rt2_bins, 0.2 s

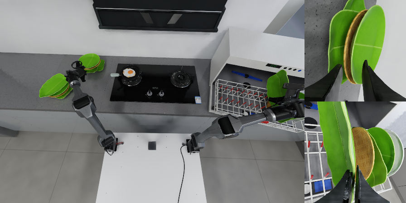R 158 -698 297, 51 -63 -59, -46 -78 43, 4. L 521 547 106, 82 13 -56, 56 7 83, 26. Camera -177 6 865, 48 0 -88, 1 -100 1

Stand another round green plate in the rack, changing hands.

0 127 118 125 130 126 125 255 128 128 128 129 128 129 188
